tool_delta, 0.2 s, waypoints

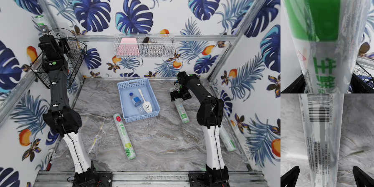R 292 766 562, -1 100 9, 99 0 16, 94. L -477 360 658, -49 1 87, 87 0 49, 76. Camera 808, 0 78 63, 100 0 0

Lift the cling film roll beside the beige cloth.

R496500520501496499501 L509499496500502499501
